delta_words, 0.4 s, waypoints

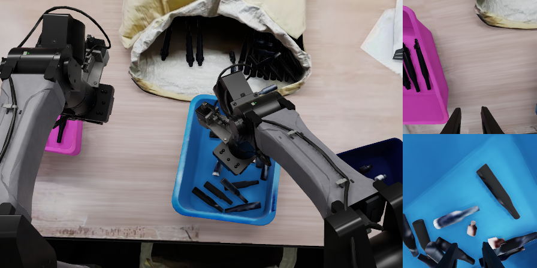R 72 758 252, -8 99 6, 70 1 72, 30. L -203 662 315, 3 97 23, 99 0 -17, 26. Camera 812, 0 93 37, 100 0 0

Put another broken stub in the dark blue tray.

R right 4 down 25 tipaway 1 cw 1 close 1 L right 2 away 1 tipaway 0 open 1
